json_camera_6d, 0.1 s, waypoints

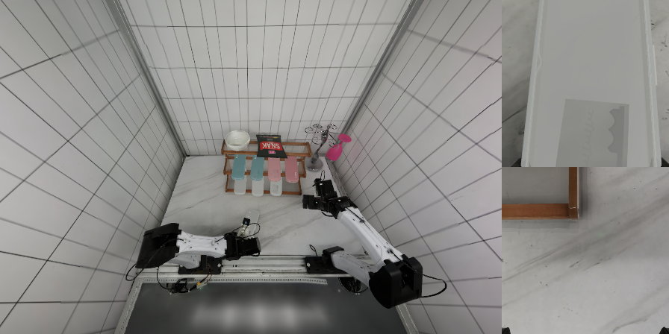R 327 183 820, 2 16 99, 100 5 -3, 91. L -33 369 807, 16 14 98, 96 22 -19, 72. Camera 889, 0 -65 -76
{"right": {"position": [0.327, 0.183, 0.820], "rotation": [0.057, -0.985, 0.161, 0.998, 0.052, -0.033], "gripper": 0.091}, "left": {"position": [-0.033, 0.369, 0.807], "rotation": [0.238, -0.966, 0.100, 0.958, 0.216, -0.187], "gripper": 0.072}}

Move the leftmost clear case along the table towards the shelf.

{"right": {"position": [0.266, 0.204, 0.836], "rotation": [0.151, -0.961, 0.231, 0.985, 0.128, -0.113], "gripper": 0.091}, "left": {"position": [-0.010, 0.364, 0.836], "rotation": [0.196, -0.981, -0.001, 0.963, 0.193, -0.190], "gripper": 0.050}}
